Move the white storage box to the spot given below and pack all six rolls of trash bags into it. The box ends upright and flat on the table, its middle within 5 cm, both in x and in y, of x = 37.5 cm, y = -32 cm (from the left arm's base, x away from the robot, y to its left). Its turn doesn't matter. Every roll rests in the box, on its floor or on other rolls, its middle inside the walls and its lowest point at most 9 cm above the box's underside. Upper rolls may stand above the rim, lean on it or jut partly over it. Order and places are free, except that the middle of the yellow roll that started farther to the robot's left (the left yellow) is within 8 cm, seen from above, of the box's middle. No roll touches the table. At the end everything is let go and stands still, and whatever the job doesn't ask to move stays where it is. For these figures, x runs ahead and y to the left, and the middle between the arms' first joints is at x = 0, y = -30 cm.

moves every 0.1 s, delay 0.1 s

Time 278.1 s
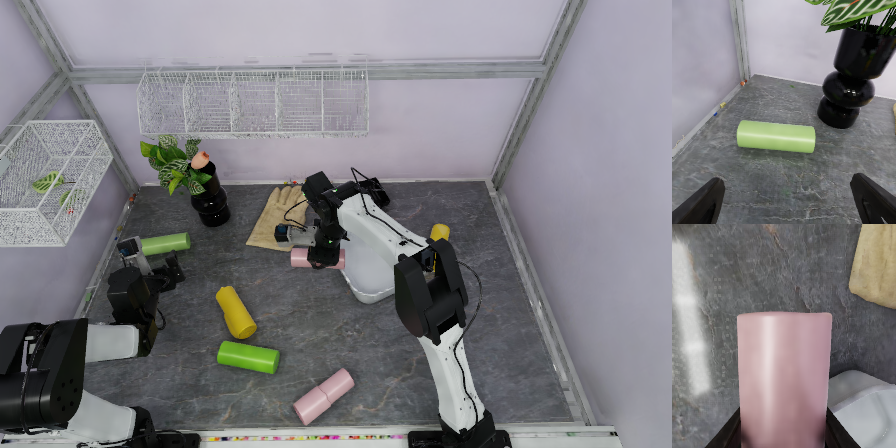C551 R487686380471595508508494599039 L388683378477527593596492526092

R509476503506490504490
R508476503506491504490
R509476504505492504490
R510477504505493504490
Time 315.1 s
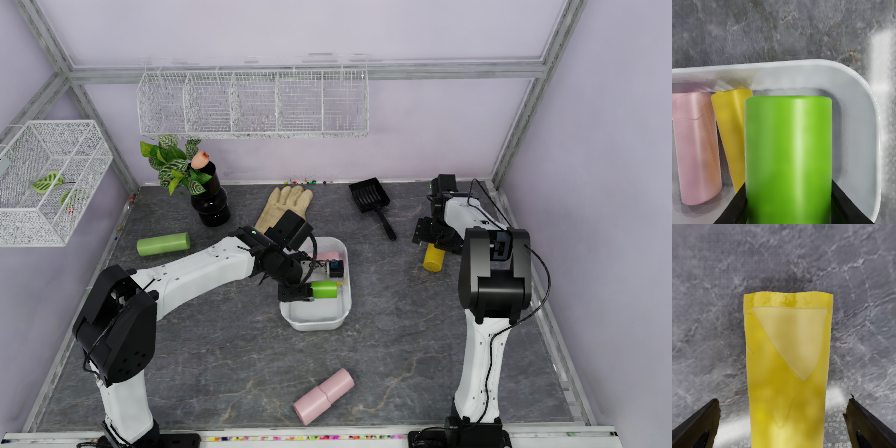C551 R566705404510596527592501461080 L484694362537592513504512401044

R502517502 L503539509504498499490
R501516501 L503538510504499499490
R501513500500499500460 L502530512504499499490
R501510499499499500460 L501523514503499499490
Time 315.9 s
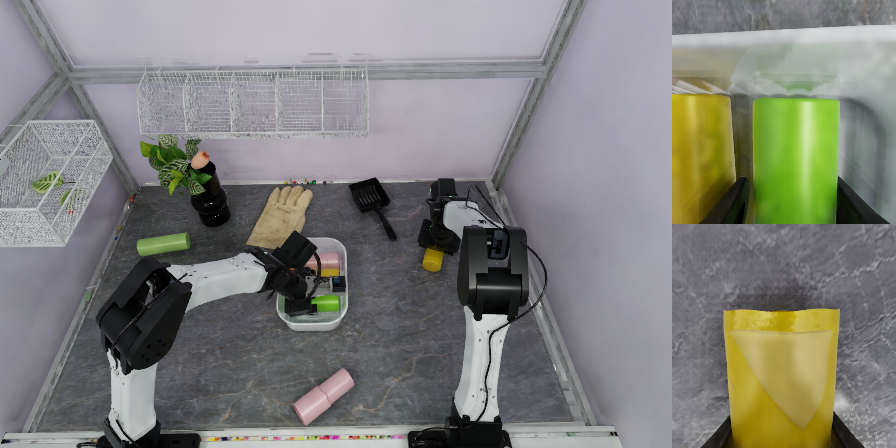C551 R566708405510595528592502461042 L486708364538592514505513401056

R500507497499499499460 L498503506
R500507497 L498504506
R500507497 L492491503
R500507498 L486477500
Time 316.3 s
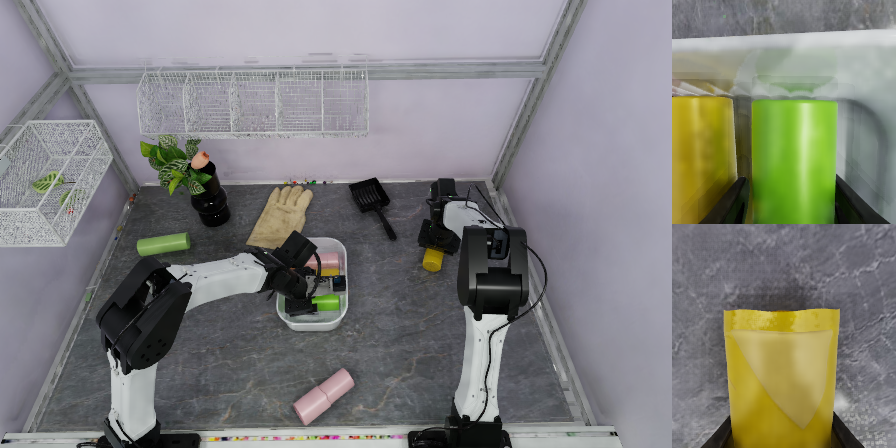C551 R566708405510595528592502461042 L486708364538591515505514401056

R500507497 L480464497
R500507497 L476453494
R500507497 L480457493
R500490497 L476456489
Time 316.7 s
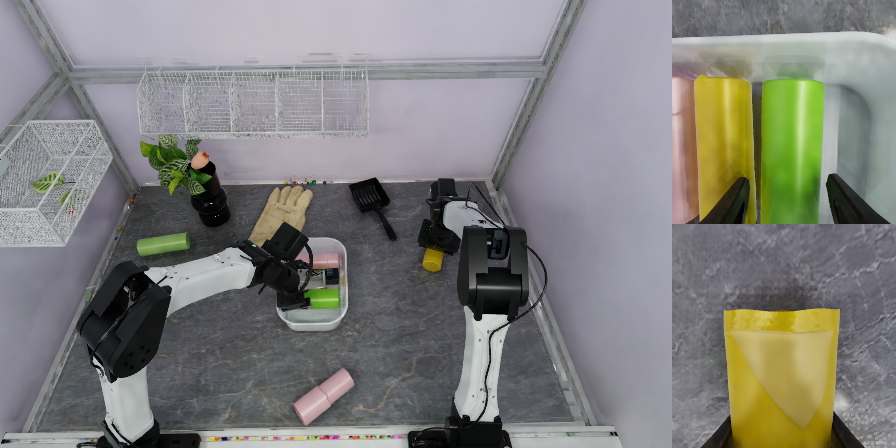C551 R566708405510595529592502461042 L481696364539591517507516402056

R500474497 L472454487500501502500
R500459497 L463458491501500504500
R501445499 L458464496502499504500
R501436501 L454475498502499506500
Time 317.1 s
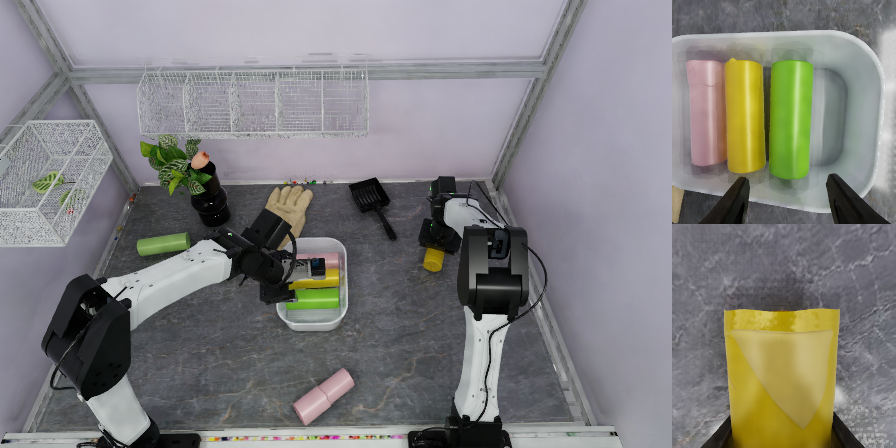C551 R567704404510596525592500461042 L472684362537591519508517402056

R501446499 L466488498501500506500
R496446494502496499490 L465495499502500507500
R491446490501493499490 L460499501503499508500
R488442490501490499490 L453501503505498509500
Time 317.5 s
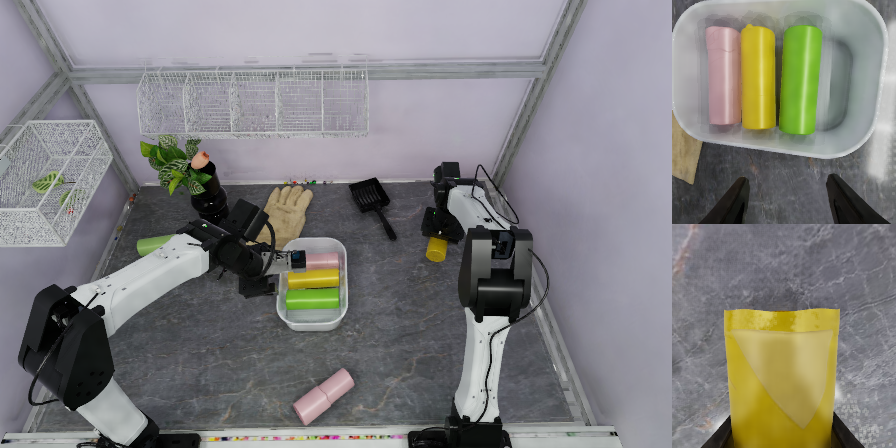C551 R567695404510597524593499463042 L462681363533592520510518402056

R483446489502486499490 L446503505505497510500
R476455486502483499490 L447504505505497510500
R474465484501482500490 L452503504505498510500
R472473483500480500490 L453503504505498510500
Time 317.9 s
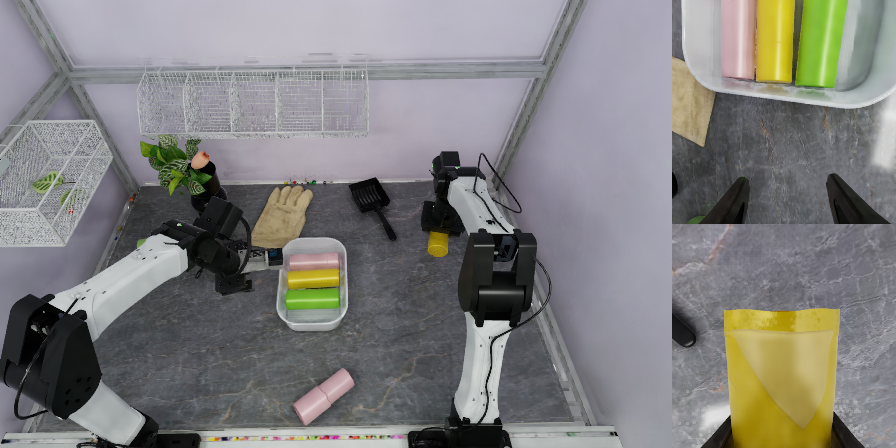C551 R562686401509597524597497476042 L446681366525593526515523404056

R472479481499479500490 L453503504505499510500
R475482481500481500490 L456503504505499509500
R474481481501480501490 L455503505505499509505
R473479482502479501490 L455502506506499509505
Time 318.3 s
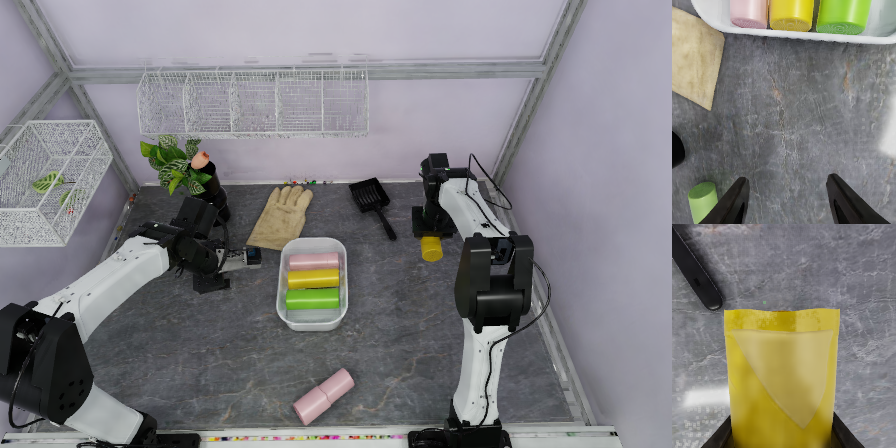C551 R555686396505598521600496494042 L433682368517594529517526405059

R475478487503481501490 L460501506506499508500
R473478487503479501490 L458501506506499508500
R472480486503478502490 L457501507507499509500
R475481486503481502490 L461502505506499508500
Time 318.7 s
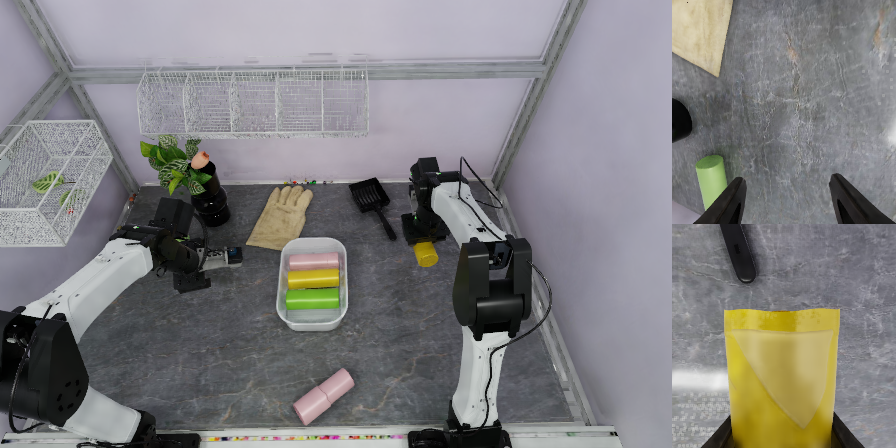C551 R548685392502598520599495513042 L420683370510594534519531407061

R473480485504480502490 L460501506506499508500
R472480485504479502490 L459501507506499509500
R474480487504481502490 L462500506506499508500
R473480488504480503490 L460501506506499508500
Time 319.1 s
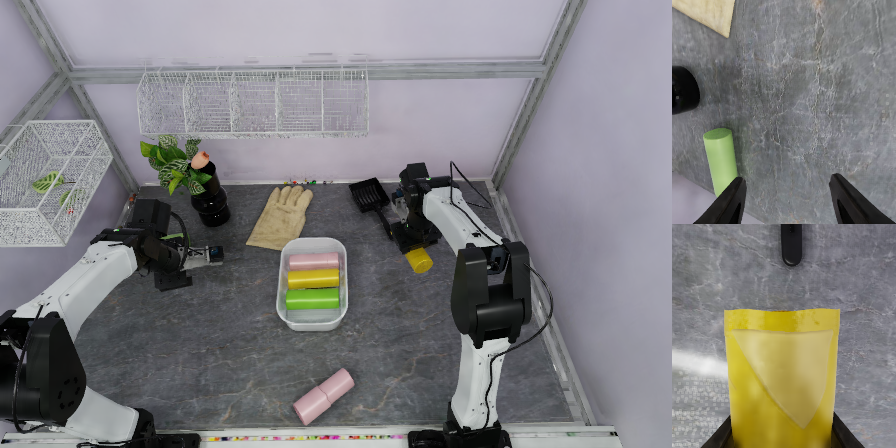C551 R541685387499598518595495532042 L408683373503592538520536409061

R472482487504479503490 L458501506506499509500
R475482487504481503490 L462501505506499508500
R473482486505480503490 L460502506506499509500
R472481485505479504490 L459503507506499509500
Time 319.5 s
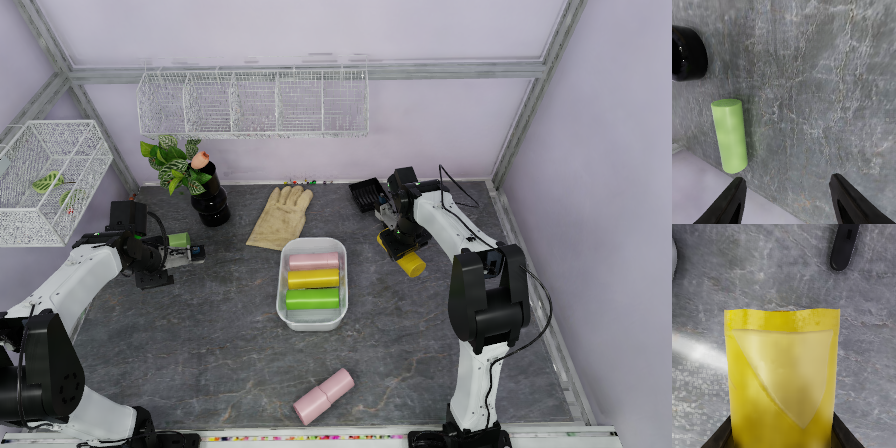C551 R535685383496598517587496548042 L397684375497591542521542412061

R474481486505481504490 L461502506505499508500
R470481485505478504490 L474503504503500506500
R467482483506476504490 L488505501501501505500
R463483480506473504490 L495507500500501503500
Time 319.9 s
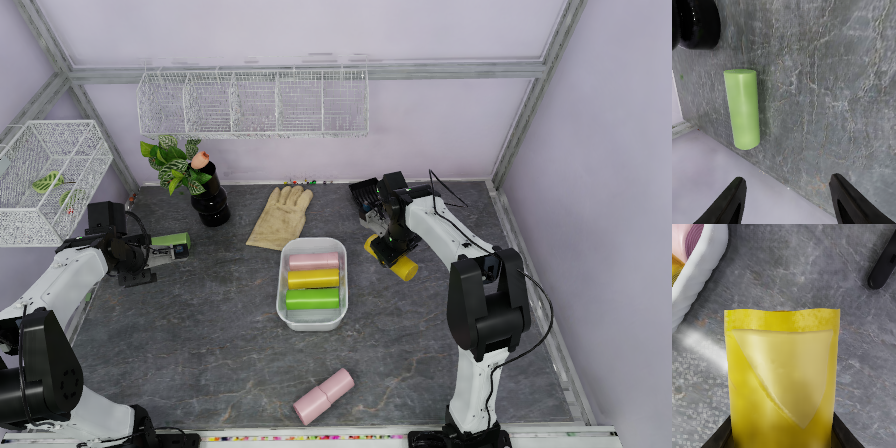C551 R527685379492598516576496565042 L388682376492588547521548415061

R462482479506471505490 L496508498
R464482482506473505490 L496508497
R468482484506476505490 L497508497
R473483486505479505490 L497508497
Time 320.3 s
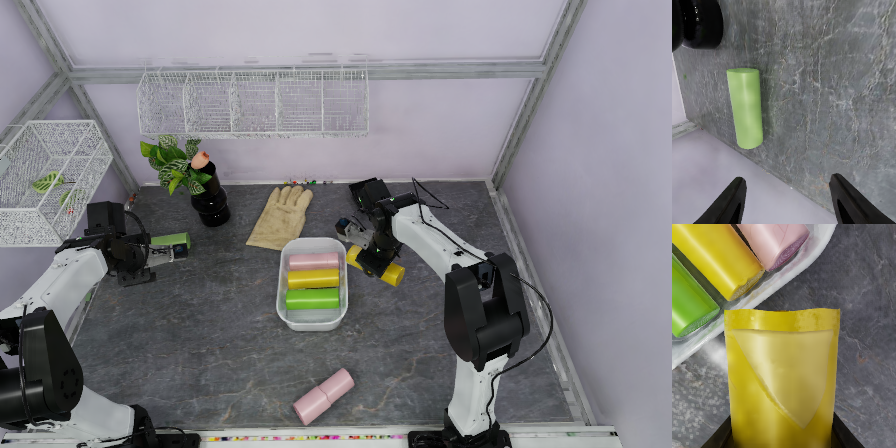C551 R517685373487598515557495582042 L387682377492588548521548415061

R481483489505485505490 L497508497
R484483491505488505490 L497508497
R485483491504489505490 L497508497
R483482491504490505490 L497508497
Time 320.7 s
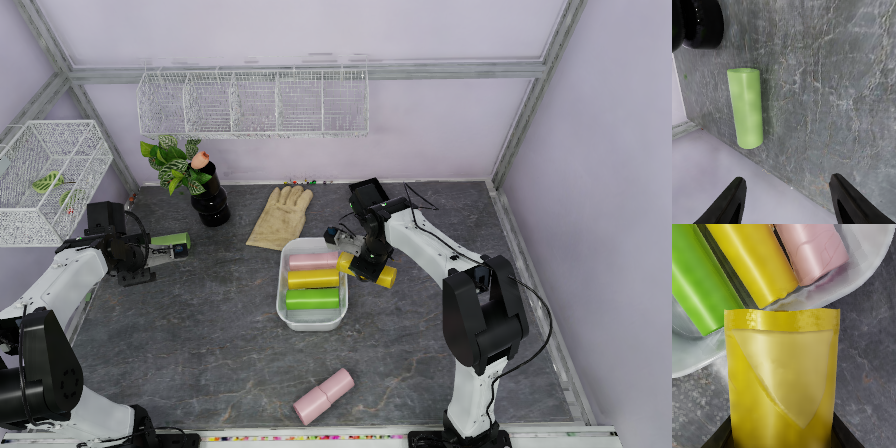C551 R514685371485598515546494589042 L387682377492587548521548415061

R483482491504490505490 L497508497
R484483491504491505490 L497508497
R485483491504491506490 L498508497
R486483491504491506490 L498507497
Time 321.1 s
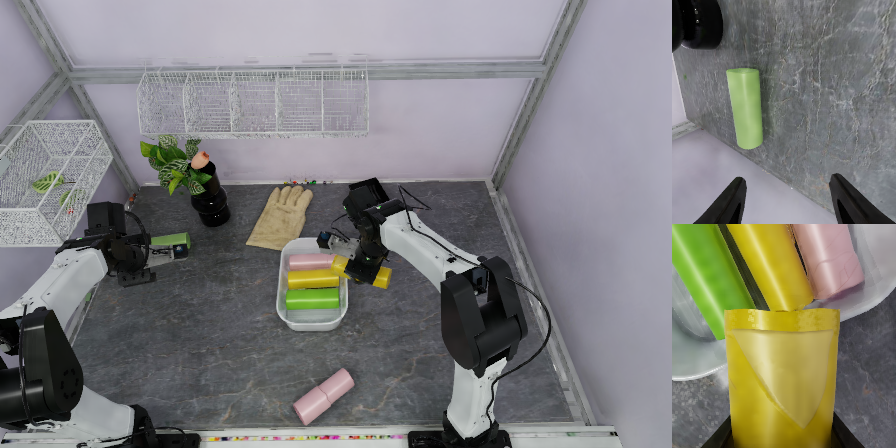C551 R510685369483597514539493592042 L387683377491588547520548415061

R488483493504493505490 L498505498
R490482495503495505490 L498503499
R492483496503496505490 L499502499
R493483496503497505490 L499502499
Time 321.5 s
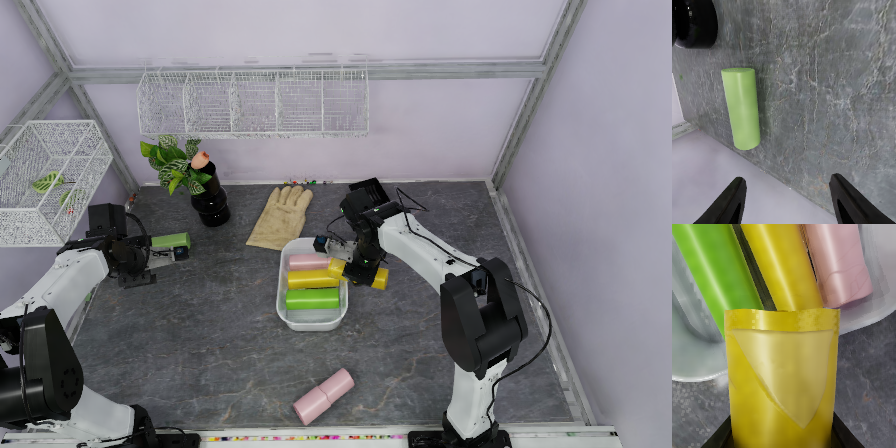C551 R509685368482597514535493593042 L387683376491588547520548414061

R493483496503498505490 L499502499
R493483496502498505490 L498502499
R493483496502498505490 L498502499
R493483496502498505490 L499502499
R493483496502498505490 L499502499
R493483496502498505490 L499502499
R493483496502498505490 L499502499
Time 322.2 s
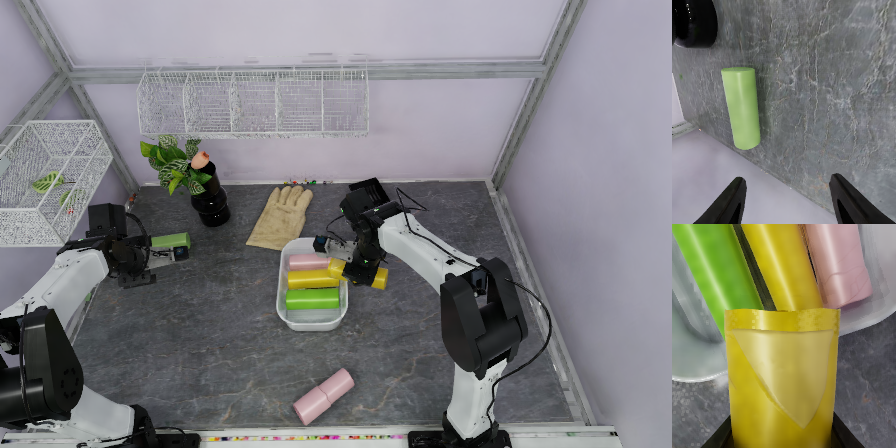C551 R509685368481597514534493594042 L387683376491588547519548414061

R494484496502498504490 L500502499
R496488497502499503490 L499502499
R498494498 L499502499
R499498499 L499502499
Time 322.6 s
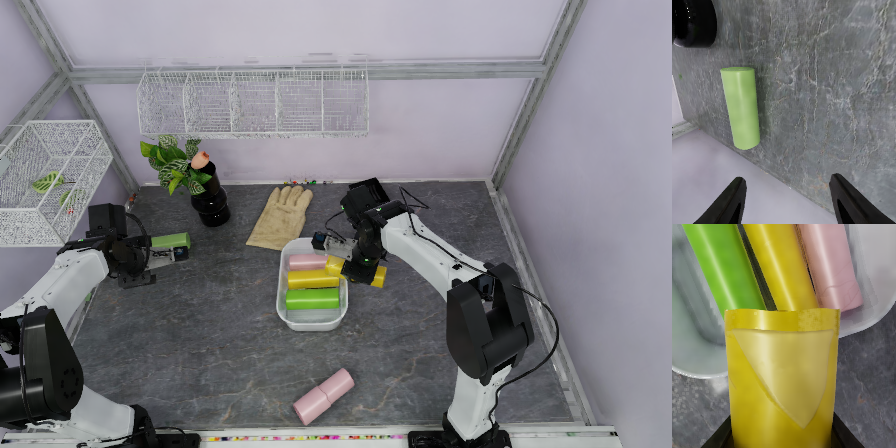C551 R508681367478596517533492594042 L387684376491588547519548414061

hold
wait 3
R487499492501495500490
R474499485502490501490
R476499486502491501490
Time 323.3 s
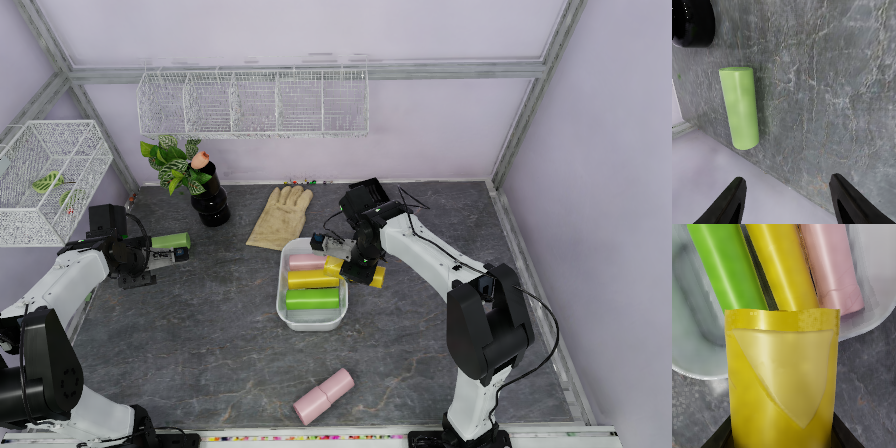C551 R504681365477596516529492595042 L387684376491588547519548414061

R474499485503489501490
R473500485503489501490
R474501487504489501490
R469506485504488501490
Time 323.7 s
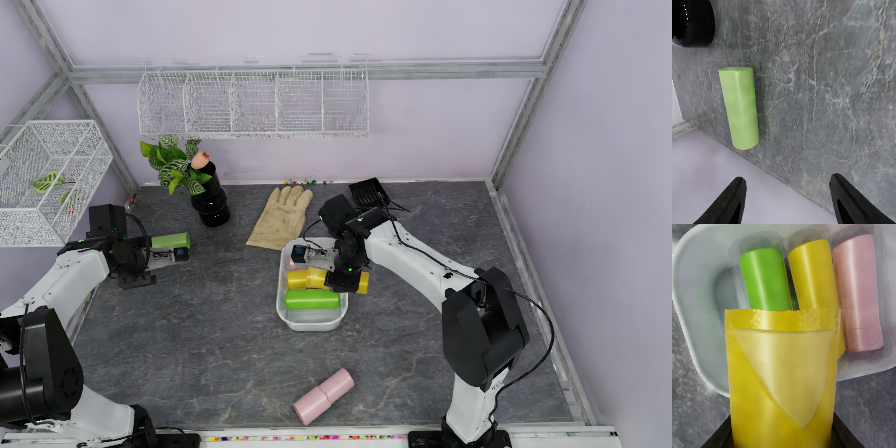C551 R495680359474595514517490598042 L387684376491588547519548414061

R468511485505487501490
R472512487504489501490
R480525493504492500490
R488538500503495500490
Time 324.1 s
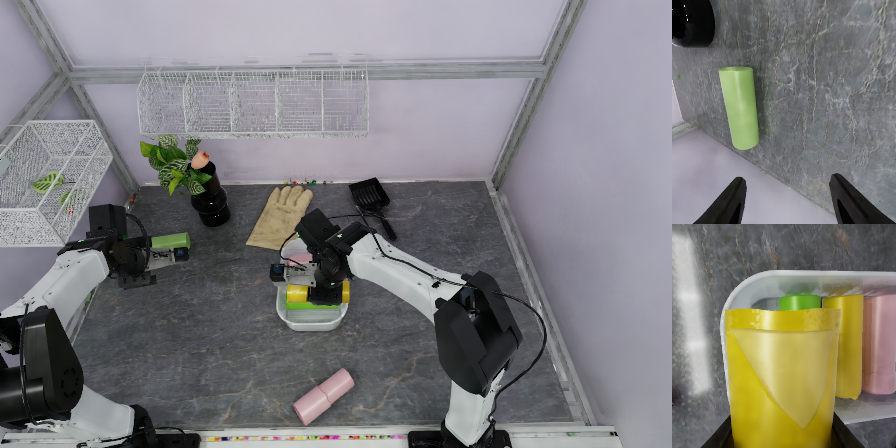C551 R485682353470594514504487599042 L387684376491588547519548414061

R494542503502498499490
R495544506
R494544507
R496539508
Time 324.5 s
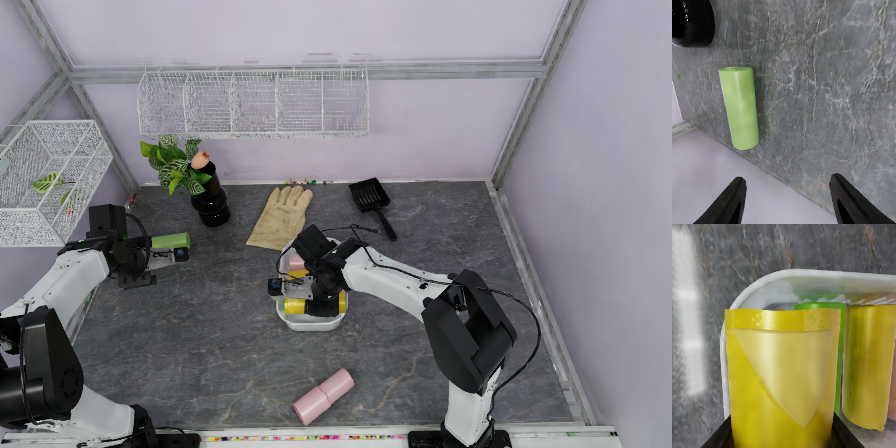C551 R484692352470594514502486599042 L387684376491588547519548414061

R498534507
R502529503500500497514
R504524501499500497514
R505519500498500496513
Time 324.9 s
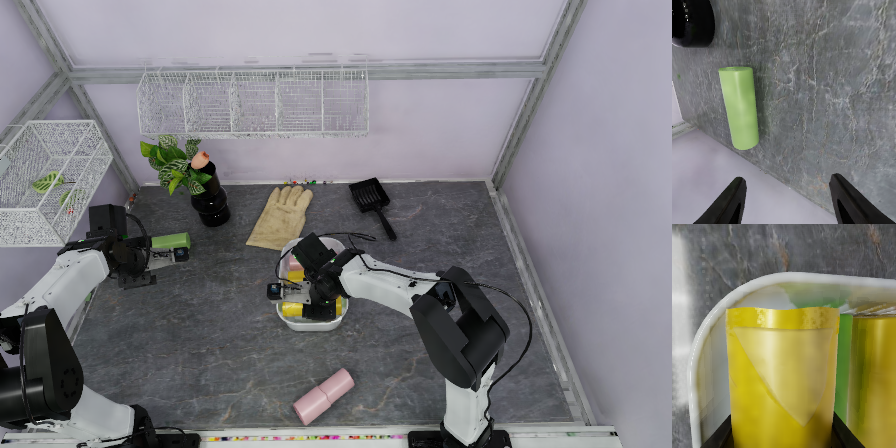C551 R483697353467593516502484599054 L387684376491588547519548414061

R505517501499501497500
R505517500498501496500
R505517500498501496500
R510502498498501496500
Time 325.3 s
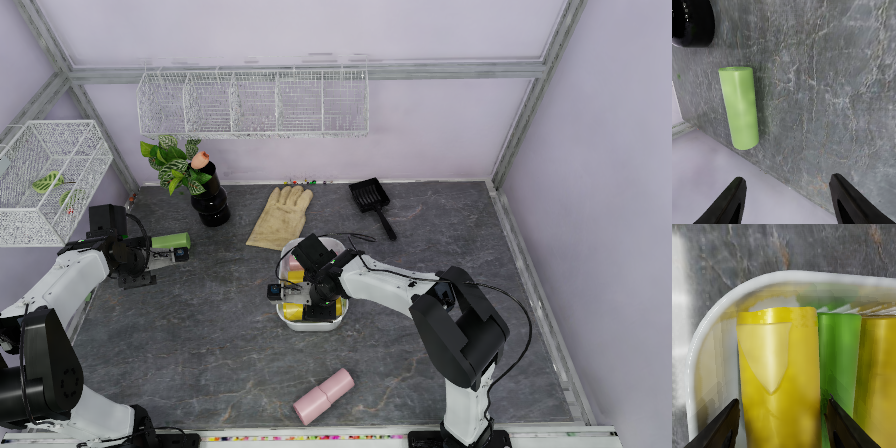C551 R483697353467593516502483599054 L387684376491588547519548414061

R515488495498501496500
R521468491498500496500
R524449488
R525452479498494496505
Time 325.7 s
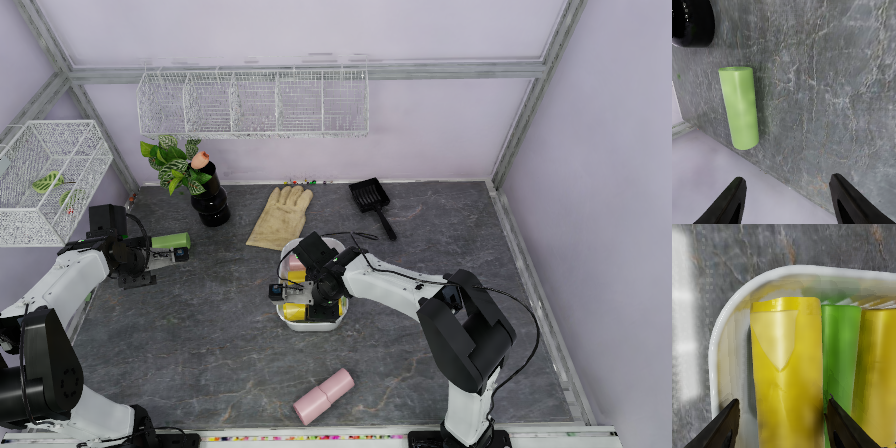C551 R486689351468593515501484599054 L387684376491588547519548414061

R526467470496489494505
R523489468493488492500
R521504462491484491506
R518510458491480492506
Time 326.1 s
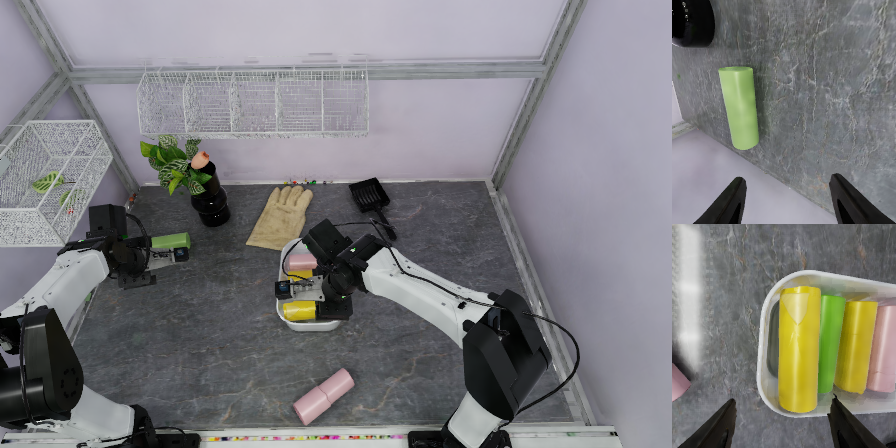C551 R491678344469594511491485598062 L387684376491588547519548414061

R517513451491476493508
R517514447491475493505
R516514451491476494508
R515513457491478495506
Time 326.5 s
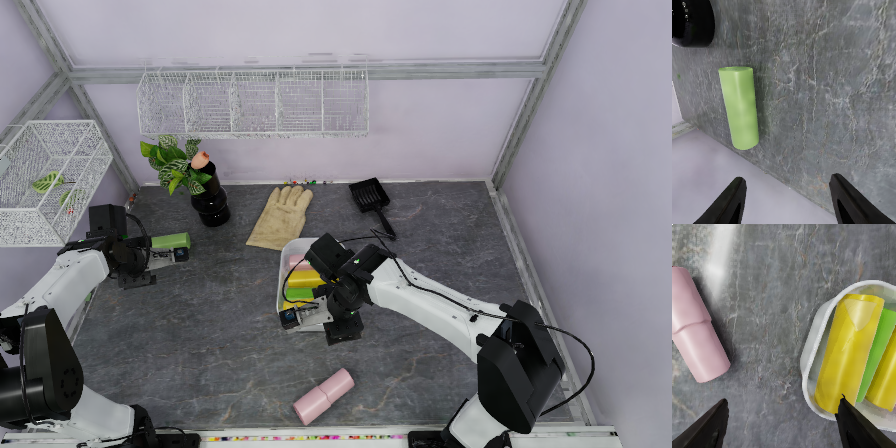C551 R494680330471596499467491594071 L387684376491588547519548414061

R514512464492482496500
R511510475493488497500
R510509478494490497505
R509509480494491497505
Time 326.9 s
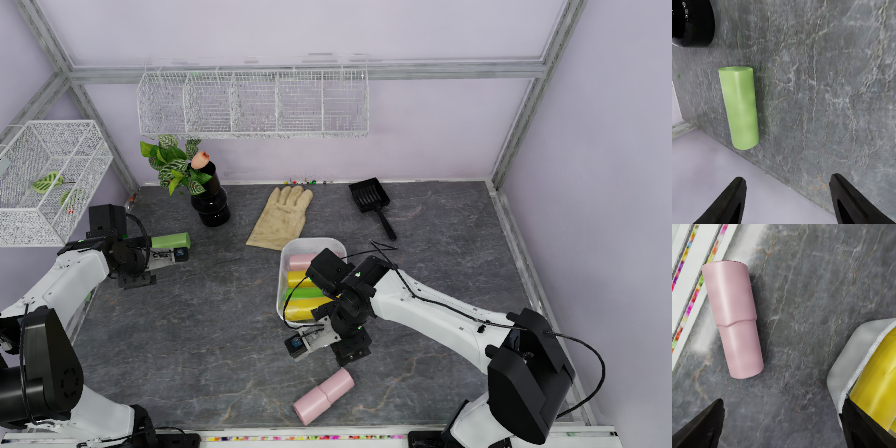C551 R496681323472596491454495589077 L387684376491588547519548414061

R510510479494491497500
R510509481495492497500
R509508483495493497500
R509508484495494497500
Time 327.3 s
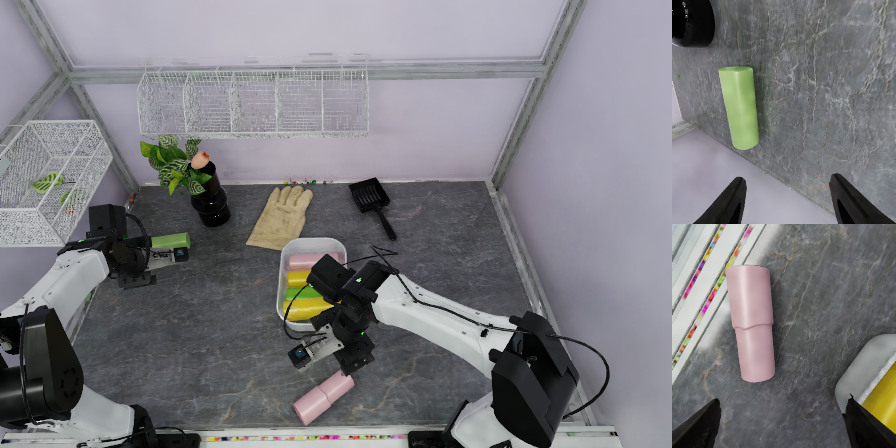C551 R497681318473595487447496585079 L387684376491588547519548414061

R509508484495494496500
R510509483495494496500
R509508486495495496500
R508508489495497496500
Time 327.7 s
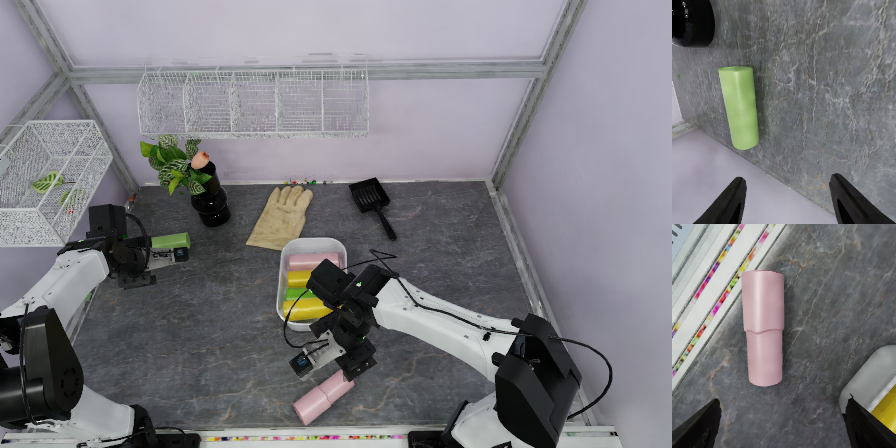C551 R497682316473595485442497582079 L387684376491588547519548414061

R508507492496499496500
R508507493496499496500
R508507493496499496500
R508507493496499496500
R508507493496500496500
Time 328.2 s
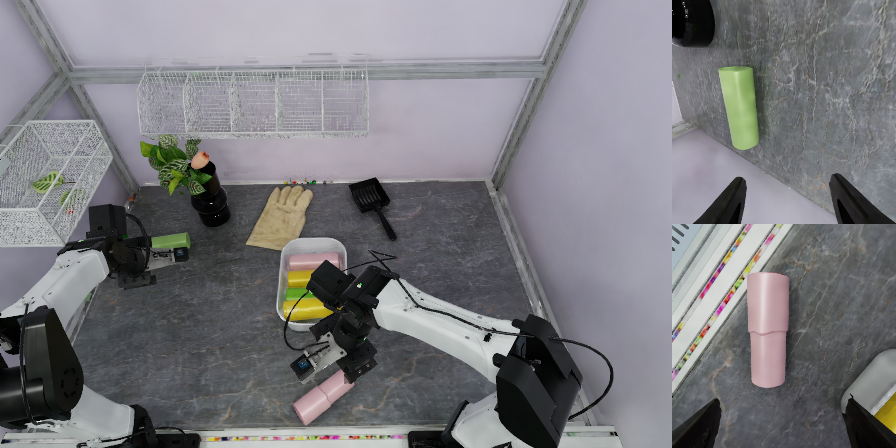C551 R497682315473595484442497581079 L387684376491588547519548414061

R508507493496500496500
R506506494497500496500
R505505496497500497500
R505505496497500497500
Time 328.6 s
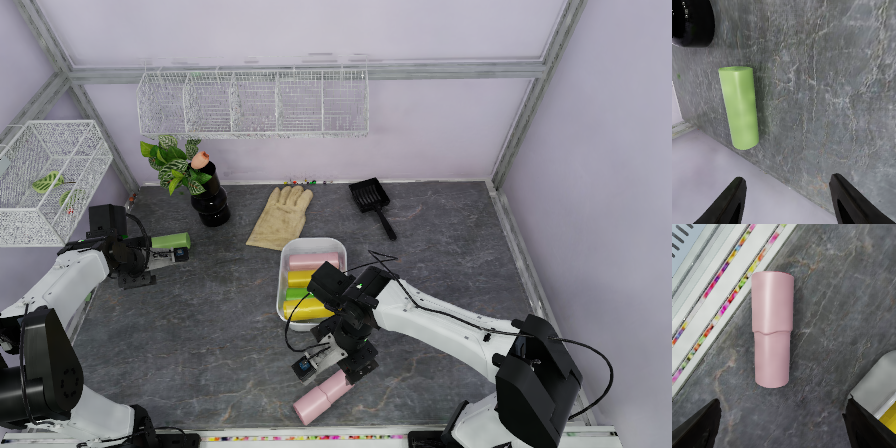C551 R498682315474595483441499581079 L387684376491588547519548414061

R505505496497500497500
R505505496497500497500
R505505497497500497500
R505505497498500497500
R504505497498500497500
R504505498498500498500
R504505498498500498500
R504505498498500498500
R503505498498500498500
R503505498
R503504498
R502504499
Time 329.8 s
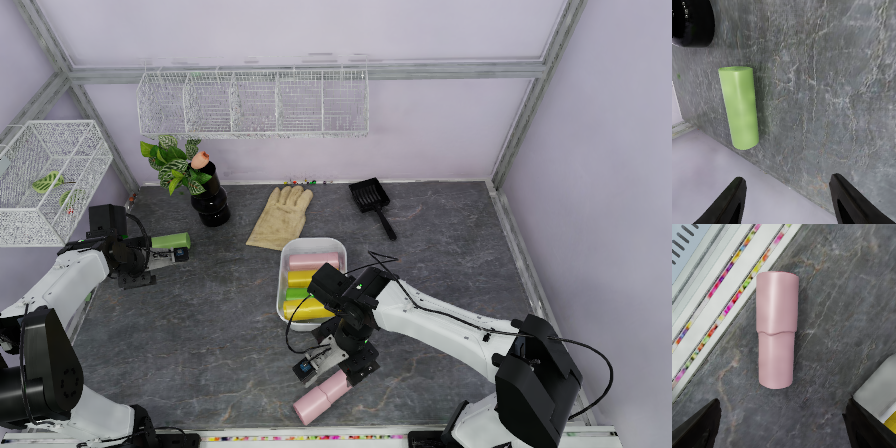C551 R498683314475595482441500581079 L387684376491588547519548414061

R502504499
R502504499
R502504499
R497517494499502498500
R491530490498503498500
R489532490499503498500
R484534495500504499500
R481536498502505501500
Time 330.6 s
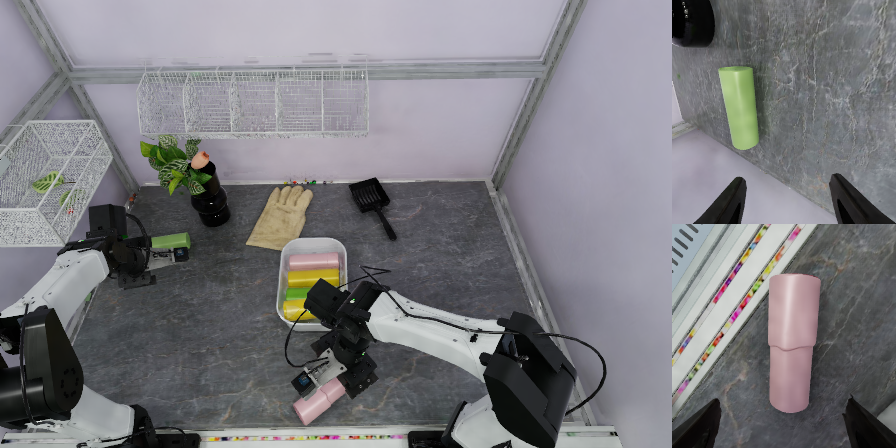C551 R498691309478595479441504580079 L387684376491588547519548414061

R484532499502505501500
R485533500502504501500
R484533503503504502500
R485533503503503502500
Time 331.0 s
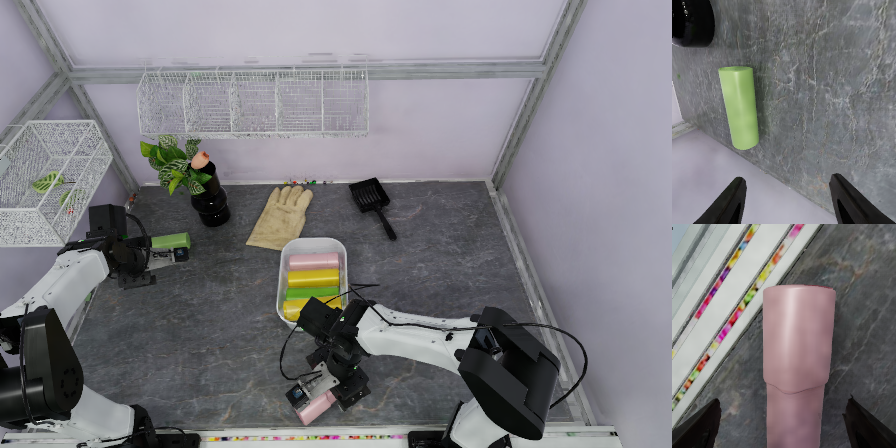C551 R495701307478595479442505581079 L387684376491588547519548414061

R487531503503503502500
R487522505503503502500
R489517505503503502500
R491511505503502501460
